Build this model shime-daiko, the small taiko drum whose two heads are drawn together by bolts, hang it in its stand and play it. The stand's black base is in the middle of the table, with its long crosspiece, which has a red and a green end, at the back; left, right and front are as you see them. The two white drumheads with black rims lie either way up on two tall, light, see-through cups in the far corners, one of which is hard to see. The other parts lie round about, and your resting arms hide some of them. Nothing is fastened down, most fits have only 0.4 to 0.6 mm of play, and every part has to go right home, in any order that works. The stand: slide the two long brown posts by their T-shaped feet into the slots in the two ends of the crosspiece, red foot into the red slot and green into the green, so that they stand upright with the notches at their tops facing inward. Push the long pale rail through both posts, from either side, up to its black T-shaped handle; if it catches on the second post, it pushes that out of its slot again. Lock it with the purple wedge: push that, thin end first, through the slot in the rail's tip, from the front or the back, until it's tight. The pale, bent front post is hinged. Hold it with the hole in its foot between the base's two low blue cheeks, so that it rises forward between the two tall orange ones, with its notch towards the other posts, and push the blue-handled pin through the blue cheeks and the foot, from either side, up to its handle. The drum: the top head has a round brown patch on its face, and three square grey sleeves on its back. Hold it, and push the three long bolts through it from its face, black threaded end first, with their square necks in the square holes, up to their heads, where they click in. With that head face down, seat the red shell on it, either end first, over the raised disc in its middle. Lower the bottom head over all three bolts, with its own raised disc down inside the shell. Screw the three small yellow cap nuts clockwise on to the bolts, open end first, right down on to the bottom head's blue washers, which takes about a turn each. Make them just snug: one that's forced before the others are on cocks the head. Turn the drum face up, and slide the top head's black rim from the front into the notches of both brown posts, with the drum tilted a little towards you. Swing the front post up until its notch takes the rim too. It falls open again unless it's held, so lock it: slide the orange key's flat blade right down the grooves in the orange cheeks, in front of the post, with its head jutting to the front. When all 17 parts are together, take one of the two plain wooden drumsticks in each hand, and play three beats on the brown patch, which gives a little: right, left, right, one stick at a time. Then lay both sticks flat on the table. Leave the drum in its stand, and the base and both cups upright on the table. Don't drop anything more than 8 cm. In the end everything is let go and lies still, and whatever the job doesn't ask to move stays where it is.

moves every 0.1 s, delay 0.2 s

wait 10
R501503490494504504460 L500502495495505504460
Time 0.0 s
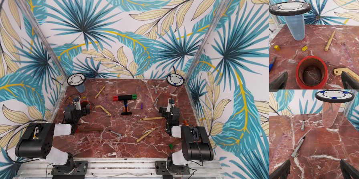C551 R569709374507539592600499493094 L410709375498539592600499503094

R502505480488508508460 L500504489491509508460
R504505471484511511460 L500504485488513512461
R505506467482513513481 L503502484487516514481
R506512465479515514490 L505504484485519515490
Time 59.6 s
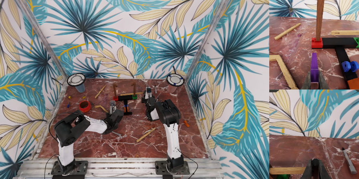C551 R530713412488509599599499512013 L468718373490541591599500511013

R492502499
R492501498
R494501499
R494501499
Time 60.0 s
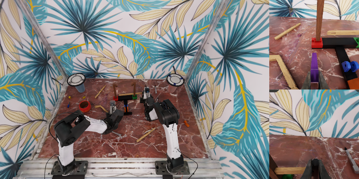C551 R527713412489509599599498512013 L468718373490541591599500511013

R493500499
R494500499
R496500499
hold
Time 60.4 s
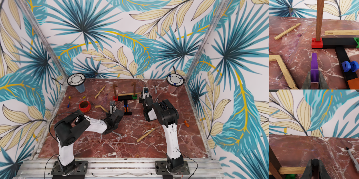C551 R525713411489510599599498511013 L468718373490541591599500511013

hold
hold
L497504514
L493508528
L494509531
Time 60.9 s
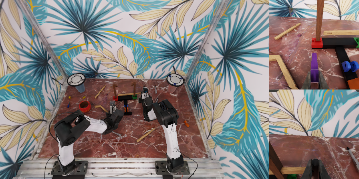C551 R525713411489510599599498511013 L468718373490541591599500511013

L498512537502500500490
L502512539
L504510534502503499490
L504505531502502499490
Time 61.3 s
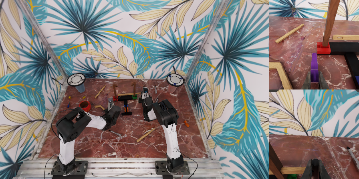C551 R525713411489510599599499511013 L463720381487542590599501514013

L506501526502502499490
L509501526502503499490
L507503526
L509505519
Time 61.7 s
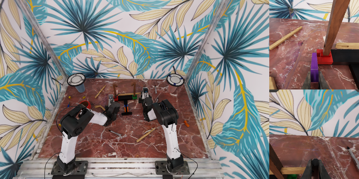C551 R525713411489510599599499511013 L463721390487541590599500514013

L513505512
R497500499 L513506506
R494500498499500500490 L510507504
R493500498 L508509502
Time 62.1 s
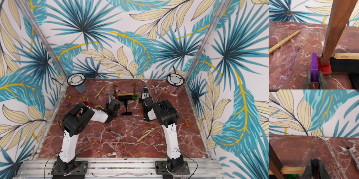C551 R525713411489510599599499511013 L463720395488540591599499513013

R493500499 L508509502
R492500499 L508509502
R490501499 L508509502
R488501498 L507507501
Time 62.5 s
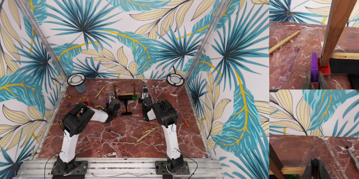C551 R525713411492511599600499509013 L464720395488540591599499513013

R487501498499497501490 L505504500
R486501499499497501490 L503500500
R484501499498496501490
R482501498499496500490
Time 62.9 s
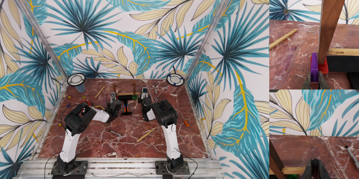C551 R524713411493511599600499507013 L465722395489540591599500512013

R480501498499495500490
R480500499499495500490
R481501499499494501490
R481501499499494501490
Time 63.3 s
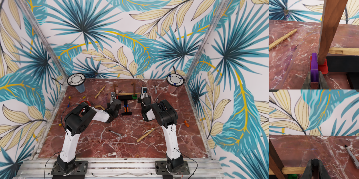C551 R525713411495511599600499505013 L465722395489540591599500512013

R480500499499494501490
R480501499499494501490
R480501499499494500490
R481500499499494500490
R481500499499494501490
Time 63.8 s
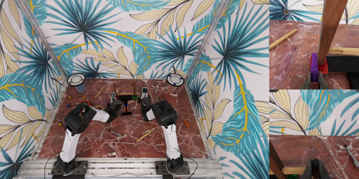C551 R525713411495512599600499505013 L465722395489540591599500512013

R483500499500493500490
R486500500500493500490
R489500500500493500490
R492501500500493500490
R491500500500493501490
R494500500501494501490
R497500500501494500490
R497500500501495500490
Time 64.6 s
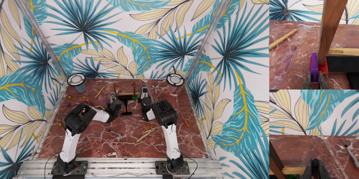C551 R525713411494512599600499506013 L465722395489540591599500512013

R497500500501495500490
R497500500501496500490
R497500500501496500490
R497500499501496500490
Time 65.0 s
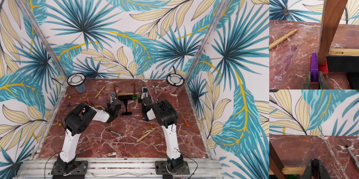C551 R524713411493512599600499507013 L465722395489540591599500512013

R497500499501496500490
R497500499501497500490
R498500499
R498500499
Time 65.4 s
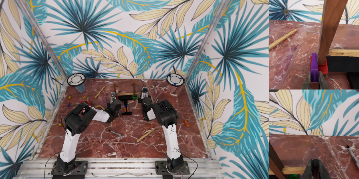C551 R524713411491512599600499509013 L465722395489540591599500512013

hold
hold
hold
hold
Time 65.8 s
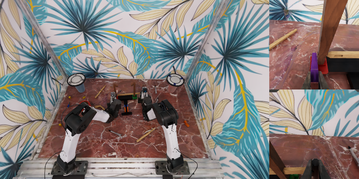C551 R524713411489512599599499511013 L465722395489540591599500512013

R498500499
R495500498
R494500498501499500490
R493500497
R490500497
R488500497
R486500497
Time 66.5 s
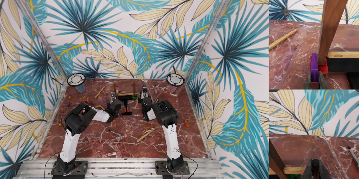C551 R524713411489511599599498511013 L465722395489540591599500512013

R485500497499499501490
R483501497
R481501497
R481501498499497501490
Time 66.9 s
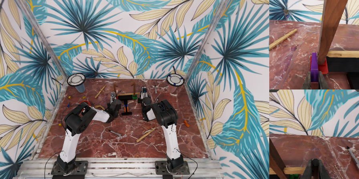C551 R524712411491511599600497509013 L465722395489540591599500512013

R481501498499496501490
R481501498499496501490
R481501498499495502490
R481501498499495502490
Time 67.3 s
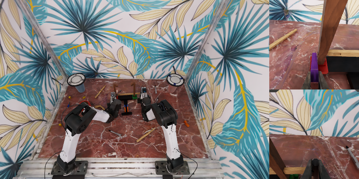C551 R523712411493511599600497507013 L465722395489540591599500512013

R481501498499495502490
R482501498499495502490
R482501499499495502490
R482501499499495502490
R482501499499495502490
R486501500499495502490
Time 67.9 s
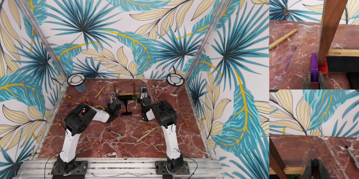C551 R523712410494511599600497507013 L465722395489540591599500512013

R489501502499495502490
R491501503499495502490
R494501504499495502490
R496501505499495502490
R499501506499495502490
R500501506499496502490
R500501505499496502490
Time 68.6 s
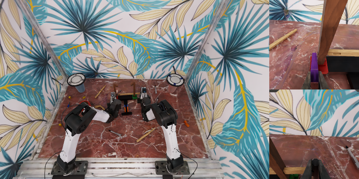C551 R523712411493511599600497507013 L465722395489540591599500512013

R504501505
R504501505
R505501504
R505500504
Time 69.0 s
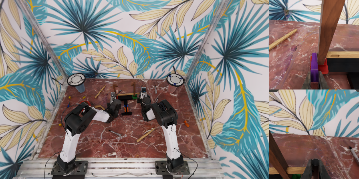C551 R522713411489512599599498511013 L465722395488540591599500513013

R506500504
R507500503
R507500502
R506500501
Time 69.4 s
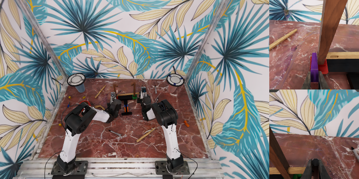C551 R521713411487512598599499513013 L465722395488540591599500512013

R504500501
R504500501
R504500501
R504500501
R503500501
R503500500
R503500500
R503500500
R503499500
R502500500
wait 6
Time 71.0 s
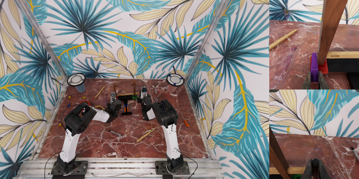C551 R522713412487512598599499513013 L465722395488540591599500512013

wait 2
R498500499
R496500498500501499490
R494499497
R493499497
R494499497
R494500497
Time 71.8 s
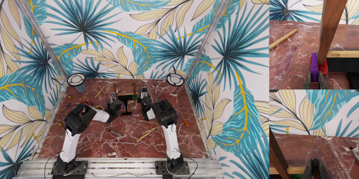C551 R522713412488512599599499512013 L465722395488540591599500513013

R495499498
R495500498
R495500498
R495499498
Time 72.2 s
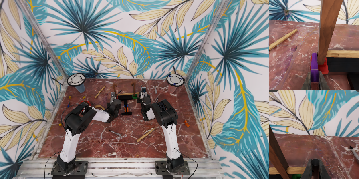C551 R522713411489512599599499511013 L465722395488540591599500513013

R495499498
R496500498
R497500499
R497500499
R496500499
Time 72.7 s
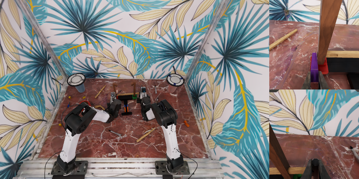C551 R521713411490512599599499511013 L465722395488540591599500513013

R495500499500498500490
R495500499
R495500499
R493500499
R492500499
R490500499
R489500499
R489500499
R489500499500497500490
R489500499500496500490
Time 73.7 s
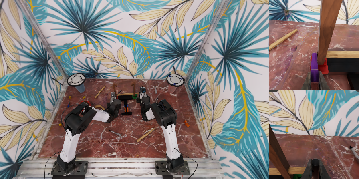C551 R521713411491512599600498510013 L465722395488540591599500513013

R489500499500496500490
R489500499500496500490
R490500499500496500490
R490500500500497500490
R490500500500496500490
R492500500500496501514
R495500501501496501506
R497500501501497501500
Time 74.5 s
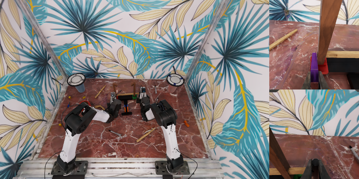C551 R521713411491512599600498509013 L465722395488540591599500513013

R503500503
R504500504
R504499504
R502499503501498501500
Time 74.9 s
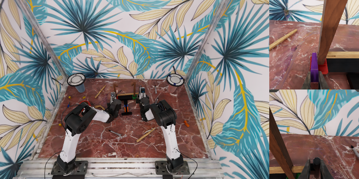C551 R520713410490512599599498510019 L465722395488540591599500513013

R502499503501498501500
R498499502501497501500
R495500501
R493499501
R492499500
R491499500
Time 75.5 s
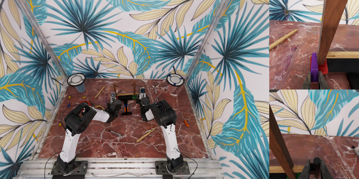C551 R520713411489512599599499511019 L465722395488540591599500513013

R490500499
R489500499
R490500499
R490500499
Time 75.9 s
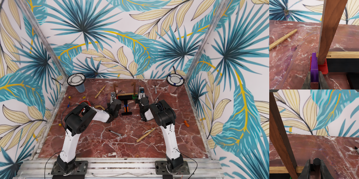C551 R517713410487511599599499513019 L465722395488540591599500513013

R491500499
R494501500
R498502500
R501503501
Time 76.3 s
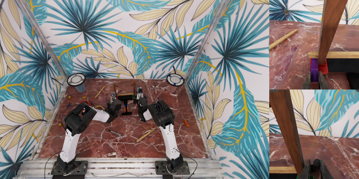C551 R514712410486510598599499514019 L465722395488540591599500513013

R502503501
R501503501
R502502501
R501502501
R501502500
R500502500
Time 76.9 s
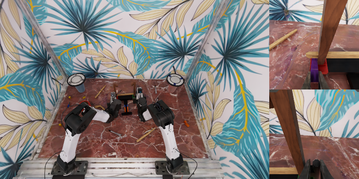C551 R514712410487510599599499513019 L465722395488540591599500513013

hold
hold
hold
hold
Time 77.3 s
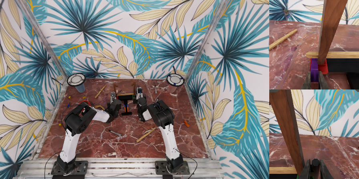C551 R514713410488511599599499513019 L465722395488540591599500513013

hold
R499500500500500501481
R498500500500500501481
R498500499500500501487
R498500499500500500487
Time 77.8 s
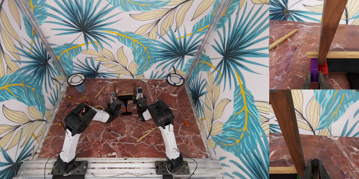C551 R514713410488511599599499513013 L465722395488540591599500513013

R499500500500500500487 L495501500
L491501500
L492501500
L492501500
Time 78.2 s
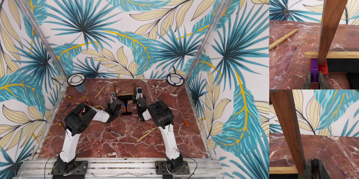C551 R513713410488511599599499512013 L465722395489540591599500512013

L496501490
L499501480
L499500472
L500494470
